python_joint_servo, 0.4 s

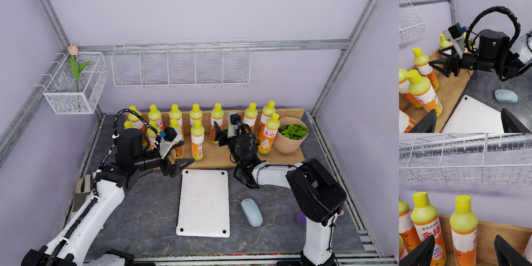R joints 32 112 60 55 15 2, 493 -48 223, 96 29 4, 29 -96 -4, 73. L joints -15 67 54 -12 46 19, 302 95 291, 42 -86 -29, -90 -44 1, 76. Camera -118 55 898, 64 -1 -77, -1 -100 0
right.servo_j([0.562, 1.949, 1.045, 0.952, 0.257, 0.028])
right.gripper.move(0.073)
left.servo_j([-0.262, 1.177, 0.951, -0.212, 0.797, 0.335])
left.gripper.move(0.076)

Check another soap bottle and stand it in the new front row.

right.servo_j([0.570, 1.947, 1.009, 0.815, 0.242, 0.028])
left.gripper.move(0.075)
